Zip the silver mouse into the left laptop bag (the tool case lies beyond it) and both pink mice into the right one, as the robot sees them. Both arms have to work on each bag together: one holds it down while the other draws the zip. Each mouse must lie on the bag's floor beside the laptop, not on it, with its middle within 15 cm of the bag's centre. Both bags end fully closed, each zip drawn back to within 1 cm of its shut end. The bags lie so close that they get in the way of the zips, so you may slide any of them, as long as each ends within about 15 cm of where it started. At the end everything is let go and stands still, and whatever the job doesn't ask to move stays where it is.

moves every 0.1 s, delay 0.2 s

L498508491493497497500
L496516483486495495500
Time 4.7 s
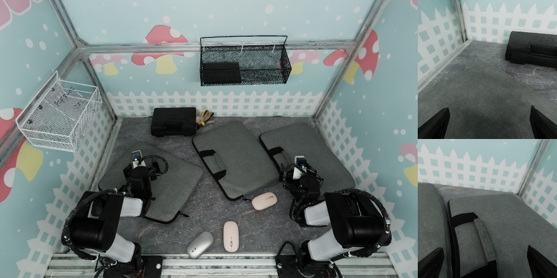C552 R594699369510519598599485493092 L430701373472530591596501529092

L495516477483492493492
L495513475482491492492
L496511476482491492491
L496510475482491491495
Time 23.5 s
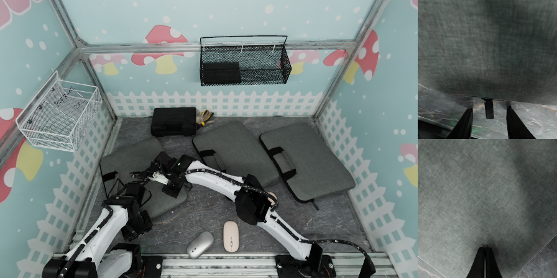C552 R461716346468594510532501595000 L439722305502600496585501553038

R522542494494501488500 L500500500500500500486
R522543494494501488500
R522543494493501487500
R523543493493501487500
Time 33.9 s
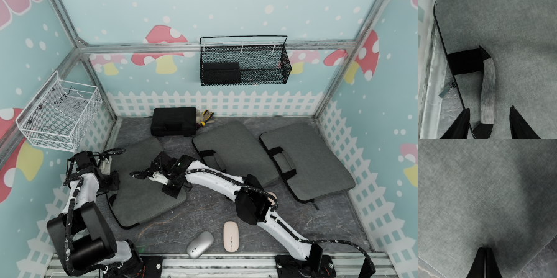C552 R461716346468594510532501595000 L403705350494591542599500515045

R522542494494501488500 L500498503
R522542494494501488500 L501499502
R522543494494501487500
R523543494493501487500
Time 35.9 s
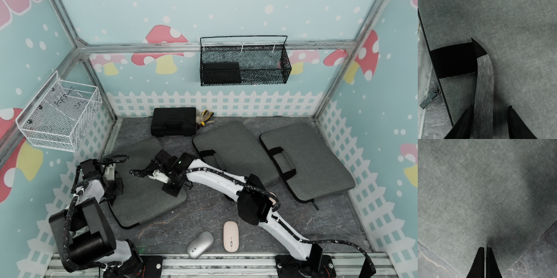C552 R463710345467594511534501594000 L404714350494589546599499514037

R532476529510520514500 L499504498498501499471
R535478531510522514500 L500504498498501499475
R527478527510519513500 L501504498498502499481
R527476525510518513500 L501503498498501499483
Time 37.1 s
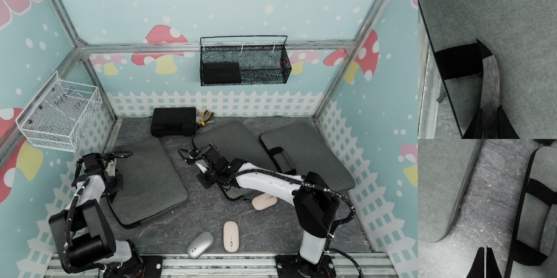C552 R495699356459581543571498571000 L404710351489590541599507513017

R525486516507513508500 L504461495488497519490
R512488512506509506500 L504461494488497519490
R504491509504505504500 L503464494488497518490
R505493506503504503500 L502472496490497515490
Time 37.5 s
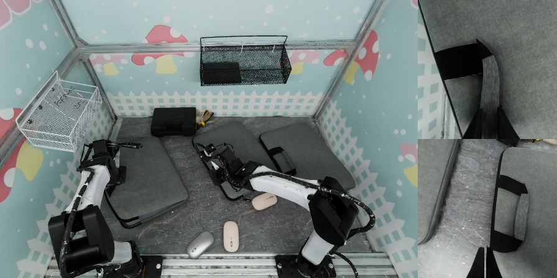C552 R507697359461576553580499560000 L407699352474591533597523511017

R505494505503504502500 L501478497492497513490
R505494505503504503500 L502482498493498510490
R505495505503504502500 L501485499494498509490
R504496504502503502500 L501487499495498508490
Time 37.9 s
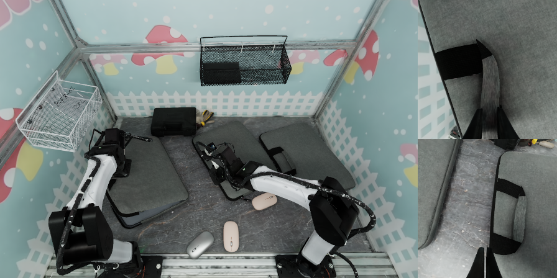C552 R507696360461574555581500558000 L410689354461588527592538508017

R502497503 L500488499496499507490
L500489500497499506490
L500489501497499506490
L501489501497499506490
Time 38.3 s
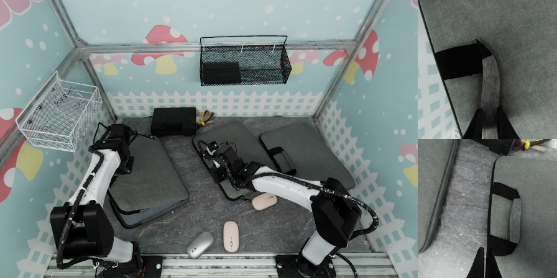C552 R508694362461572558583501556000 L412686355457587524590543507017

L500490501498499506490
L499492501498499505490
L498494500499499504490
L498494500499499504490
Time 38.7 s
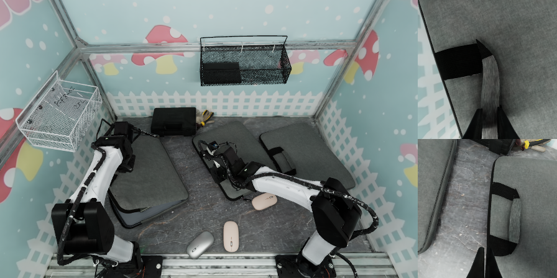C552 R508694362461572558583501556000 L413684355454586522589546506017

L498495500499499503490
L498495500499499503490
L497496500499500503490
L497496500
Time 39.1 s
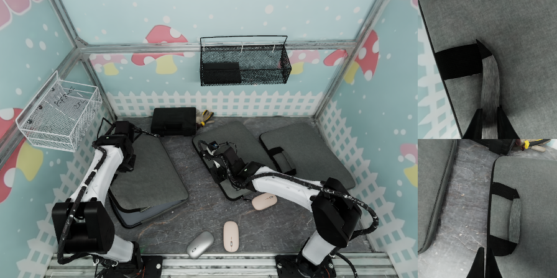C552 R508694362461572558583501556000 L413683355454586522588546506017

L497496500
L497496500
L497496500
L497497500
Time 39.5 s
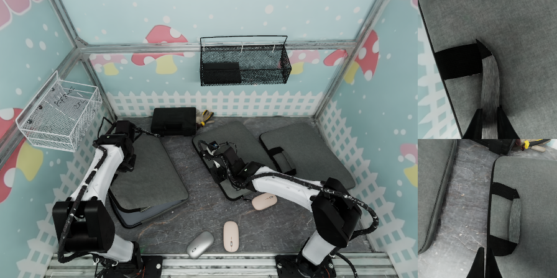C552 R508694362461572558583501556000 L413683355453586521588547506017

L497497500
L497497500
L497497500
L497497500
L497497500
L497497500
L497497500
L497498500
L498498500
L498498500
L498498500
L498498500
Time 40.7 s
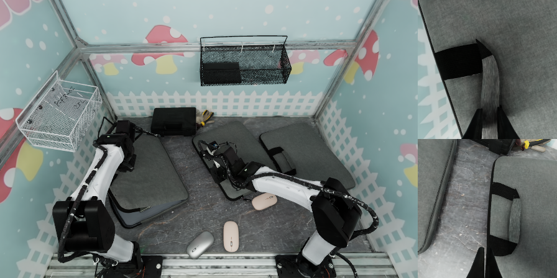C552 R508694362461572558583501556000 L413683355453586521588547505017

L498498500
L498499500
L499499500
hold
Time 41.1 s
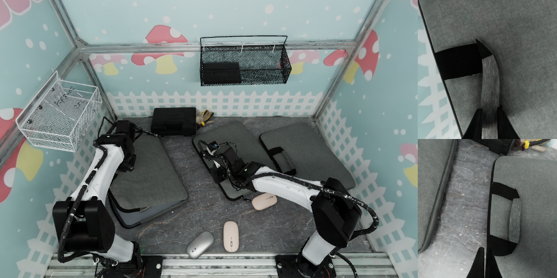C552 R508694362461572558583501556000 L413683355452585521588548505017

hold
L500500500
L501501500500499499490
L501501500500499499514
L501501500500499499512
L501501500500499499509
L505504501501500496500
L506505501500500496500
L506505501500500496500
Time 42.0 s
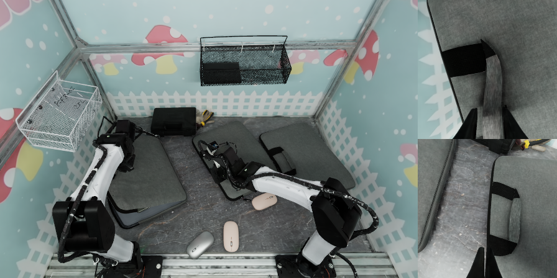C552 R508694362461572558583501556000 L411682355449584521586551505028

L506504501501500496511
L506502501501500496511
L507498497500500496506
L509494494498500496500
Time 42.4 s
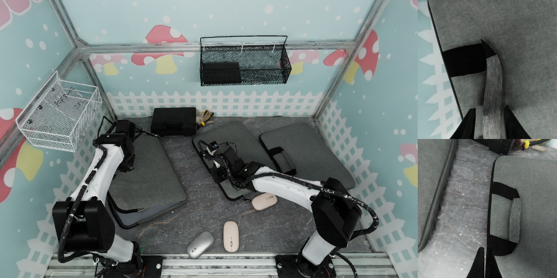C552 R508694362461572558583501556000 L411682355449584521586551505035

L523492491498503493500
L538494489499505490500
L545497487499506488500
L547502481498507487500
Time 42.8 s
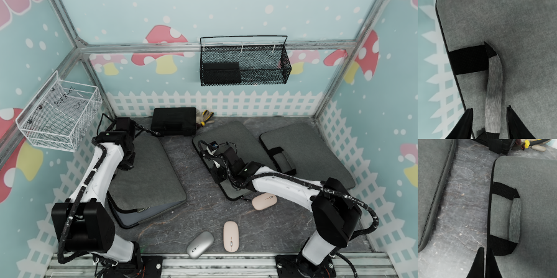C552 R508694362461572558583501556000 L414678355450584522586550505038

L545507476497508487500
L546511472496509488500
L535515475494506490500
L535517475493506490500
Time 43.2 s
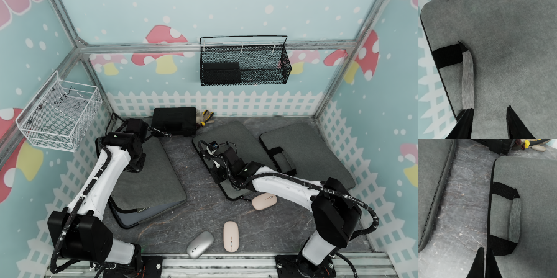C552 R508694362461572558583501556000 L427675352459586529590543498038

L537518475493507490500
L544518471494509490500
L534515475494507491500
L533516474494506491500
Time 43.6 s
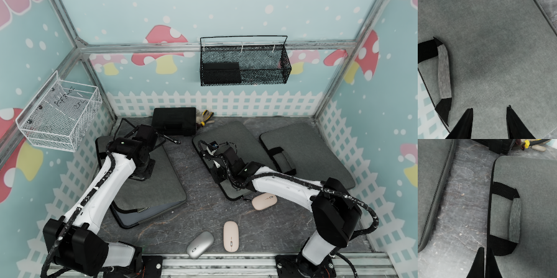C552 R508694362461572558583501556000 L438676346467589532592538490038

L534518473493506491500
L541520469492508491500
L532517474493506492500
L530519473493506492507
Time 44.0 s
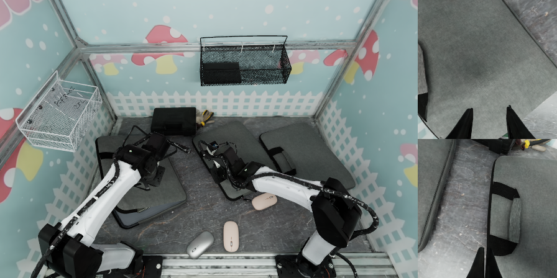C552 R508694362461572558583501556000 L447677342474590534593533483038

L530521470493507492507
L536523466494509491500
L529519473494506492500
L528521474495505492510
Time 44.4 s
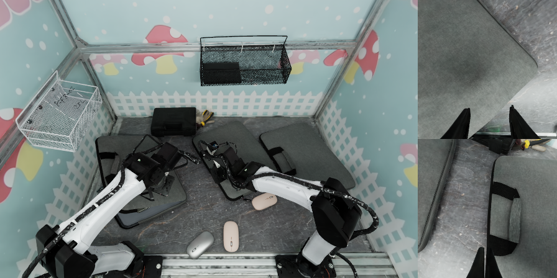C552 R508694362461572558583501556000 L458680334484592535592526472045

L529523472495506492510
L533527466494509491505
L526522473495506492500
L525522474495506492510
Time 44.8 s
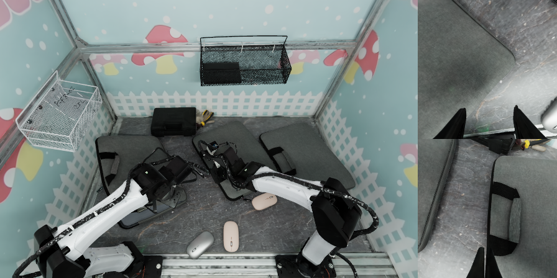C552 R508694362461572558583501556000 L467684326493593535591521463054

L527523471495507492510
L531527465494509492505
L524522471494507494500
L524522472494506494510
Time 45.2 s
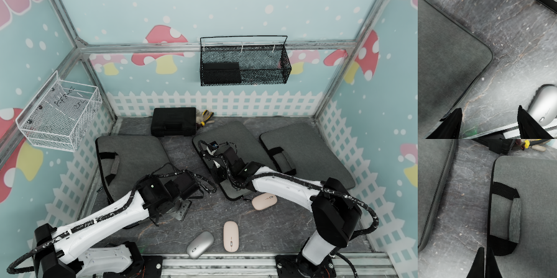C552 R508694362461572558583501556000 L475689319502594535588515455064

L525523469494507494510
L527527465494510494505
L521523471494508495500
L517521475494506496510
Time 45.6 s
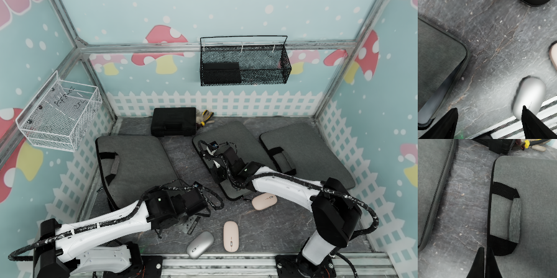C552 R508694362461572558583501556000 L483693310510594533583511446073

L515519477494505496510
L513520476494505498505
L511519479494505499500
L509518482494504499500
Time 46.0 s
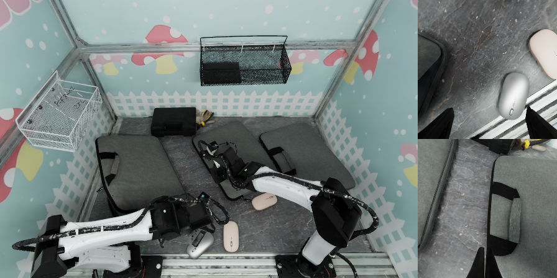C552 R508694362461572558583501556000 L489697304517593532579506440083

L506518484494503500500
L504518484494503501500
L503518484494503502500
L503518484494504502500
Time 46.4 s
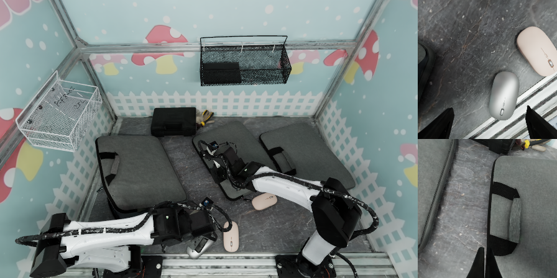C552 R508694362461572558583501556000 L492698301521593531578504437083

L502518485494504502500
L500517487495503502500
L499516489495502502500
L497515490495502503500
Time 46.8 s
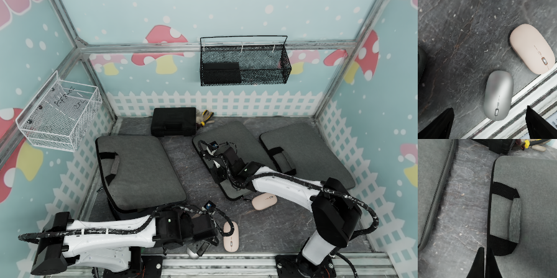C552 R508694362461572558583501556000 L494700299523593529576502435083

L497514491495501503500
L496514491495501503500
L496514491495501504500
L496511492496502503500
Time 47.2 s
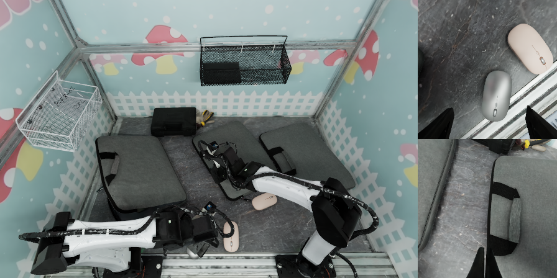C552 R508694362461572558583501556000 L494700298523593529576502435083

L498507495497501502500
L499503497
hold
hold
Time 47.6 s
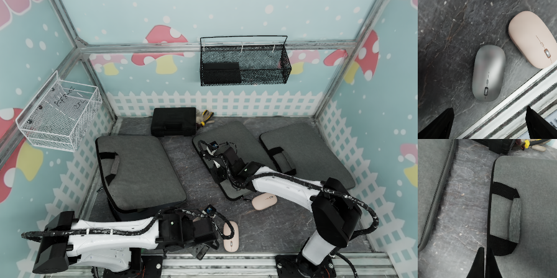C552 R508694362461572558583501556000 L493703296521594526575501434083

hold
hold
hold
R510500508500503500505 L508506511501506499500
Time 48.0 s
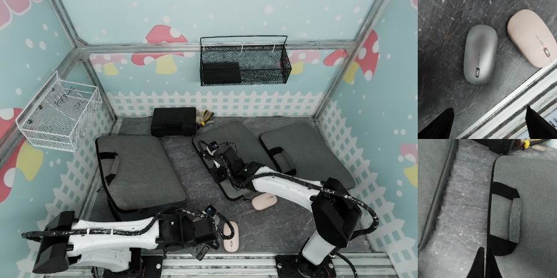C552 R508694362461572558583501556000 L493703296521595525575501434083

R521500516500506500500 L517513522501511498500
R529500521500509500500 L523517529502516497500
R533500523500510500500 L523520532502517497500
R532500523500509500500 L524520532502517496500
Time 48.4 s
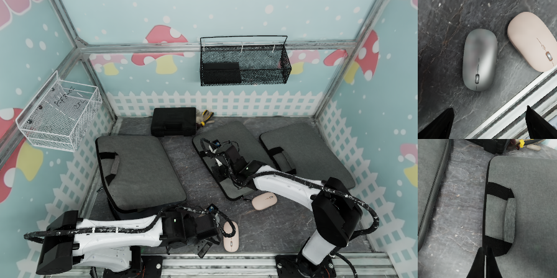C552 R511694365463572559585501552000 L495706299521595524573501431083

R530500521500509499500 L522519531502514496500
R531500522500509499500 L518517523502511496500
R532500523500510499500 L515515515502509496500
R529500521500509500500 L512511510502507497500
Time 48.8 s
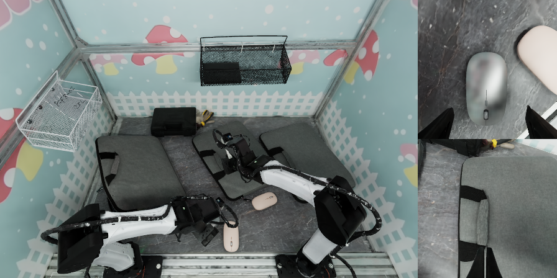C552 R522694372470572563591501542000 L499714309523595521566501425083

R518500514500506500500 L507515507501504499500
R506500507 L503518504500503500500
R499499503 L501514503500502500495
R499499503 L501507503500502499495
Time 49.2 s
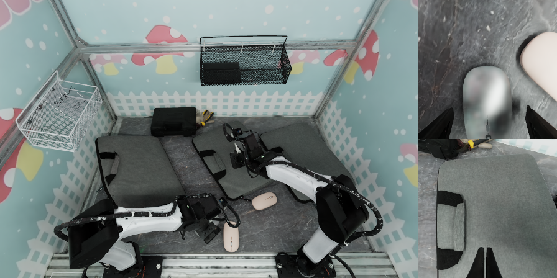C552 R531694378476572565594501534000 L502719311525595520562501421083

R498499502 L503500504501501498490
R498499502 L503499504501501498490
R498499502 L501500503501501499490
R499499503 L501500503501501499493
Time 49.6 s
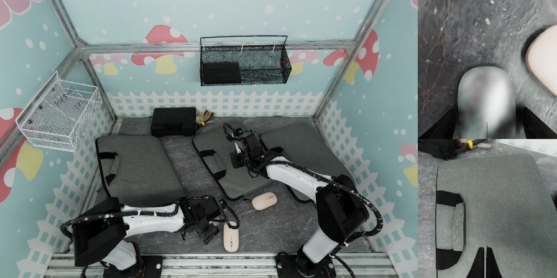C552 R531694378476572565594501534000 L502722311524595520561501421073

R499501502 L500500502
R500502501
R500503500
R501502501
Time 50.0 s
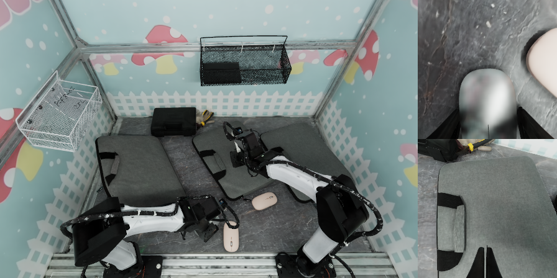C552 R531694378476572566594501534000 L502722312525595520561501421064

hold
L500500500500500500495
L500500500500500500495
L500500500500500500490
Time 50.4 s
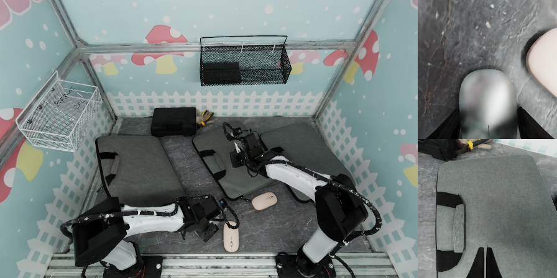C552 R531694379476572565594501534000 L502722312525595520561501420063

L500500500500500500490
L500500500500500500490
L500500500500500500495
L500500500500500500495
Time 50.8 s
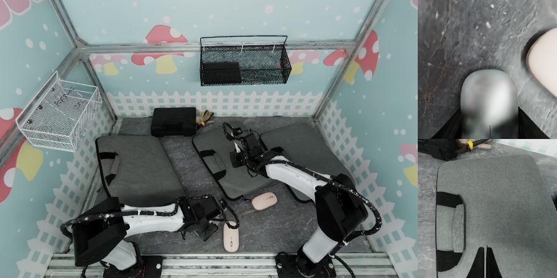C552 R531694379476572565594501534000 L502722312525595520561501420058

L500498500500500500495
L500496500500500499505
L497482498500500501500
L495470497499500502500
L495464497
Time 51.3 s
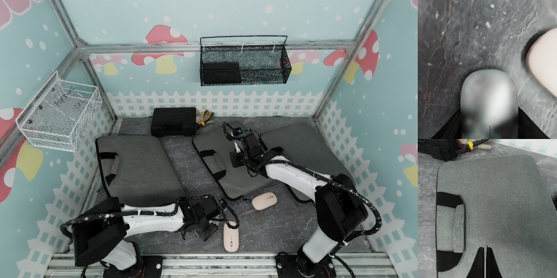C552 R531694379476572565594501534000 L502722312525595520561501420058

L500463500
L500470500
L499476500
L500479500
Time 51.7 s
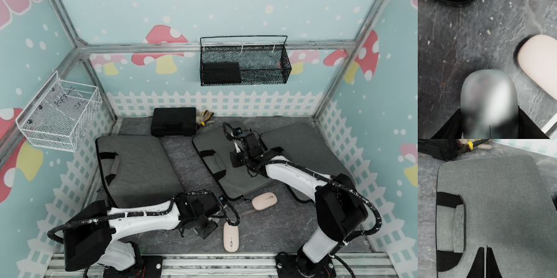C552 R531694379476572565594501534000 L501714312525595520560501420058

L501480501
L502481501501500499500
L503481501
L503480502
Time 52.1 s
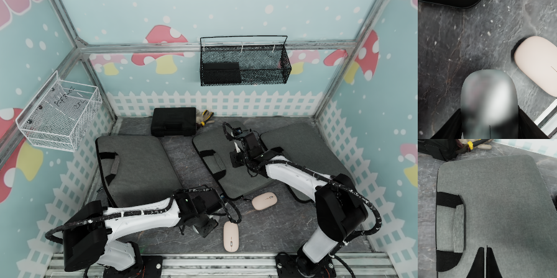C552 R531694379476572565594501534000 L501710312523596519560501420058

L504480502501500497500
L504481502502500497500
L503485502
L503487502
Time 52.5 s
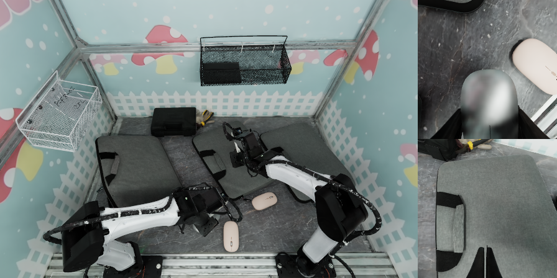C552 R531694379476572565594501534000 L501707312523595519560501420058

L503488502
L504488502
L504488502
L504490502
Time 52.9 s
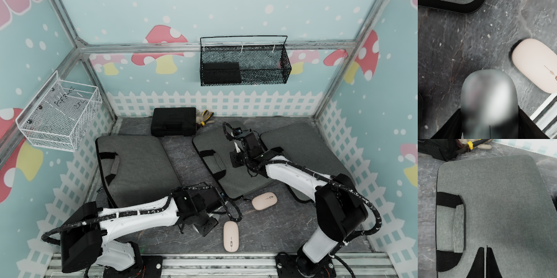C552 R531694379476572565594501534000 L501706312523595519560501420058

L502494501
hold
hold
hold
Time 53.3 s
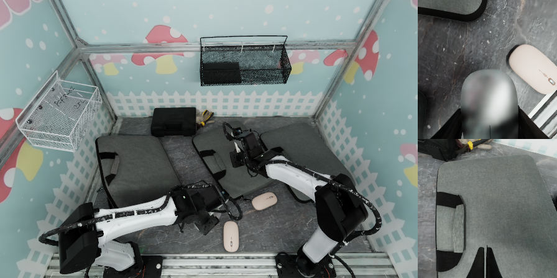C552 R531694379476572565594501534000 L502704312526595520560500420058

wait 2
L487494502499495499500
L473489504498490499500
L461485505497486499500
L466492501496488500500
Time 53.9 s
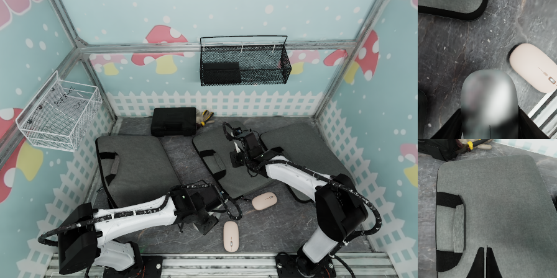C552 R531694379476572565594501534000 L501702313526594520562500421058

L463497499494487501500
L460499499493486502500
L457496501493484501500
L457492501494484499500
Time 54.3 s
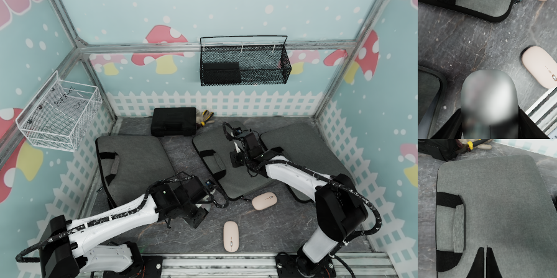C552 R531694379476572565594501534000 L492695316527593524571497430058

L458491501494484498500
L461491501494486498500
L463490501494486497500
L464486502495487496500
